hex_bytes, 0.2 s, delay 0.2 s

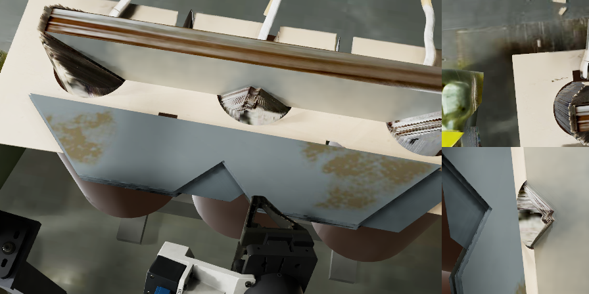R 33 593 170, -14 50 86, 20 -83 52, 61. L -299 393 476, 13 88 45, 96 0 -27, 93. Camera 705, 0 91 40, 100 0 0

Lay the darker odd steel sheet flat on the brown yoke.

7C079880B8647C4769593800800800800800800000
